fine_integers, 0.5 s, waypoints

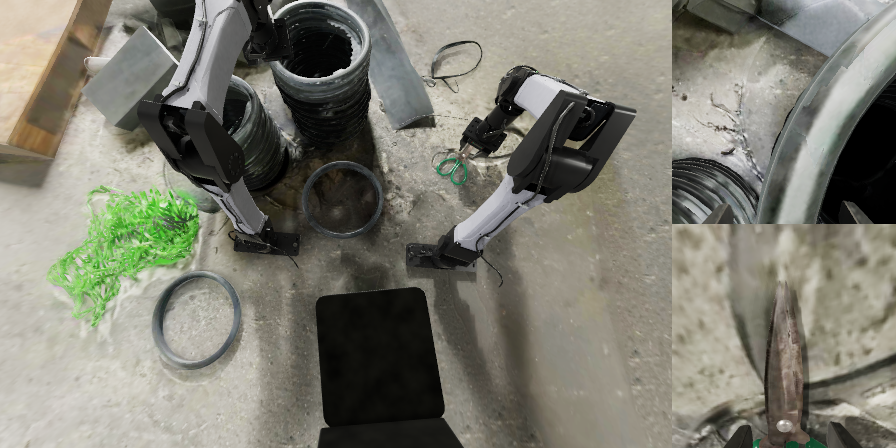R 339 -343 29, -4 1 -100, -54 -84 1, 43. L 447 238 239, 49 14 -86, 24 -97 -3, 61. Camera -72 14 717, 20 6 -98, 9 -100 -4
33925,-34330,2891,30131,-8759,-607,4350,44731,23836,23948,-29263,-3463,-7943,6066

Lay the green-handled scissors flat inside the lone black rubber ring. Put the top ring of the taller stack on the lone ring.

34450,-34411,1345,30208,-8641,-70,4277,44342,23801,25363,-29200,-3565,-8551,5994
